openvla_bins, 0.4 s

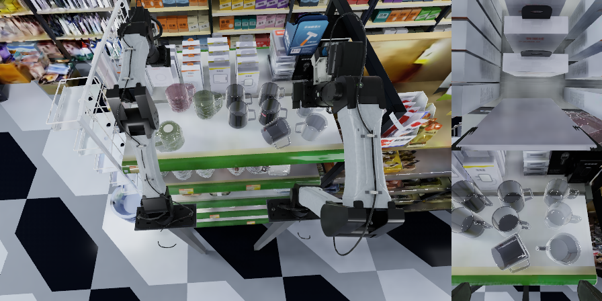R 245 -161 682, -4 -20 98, 100 -6 2, 92. L -264 -333 902, -5 -2 100, 100 -6 5, 78. Camera 827, -1 -47 -88

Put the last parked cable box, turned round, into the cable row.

128 128 128 128 128 128 255 128 137 155 118 128 127 198
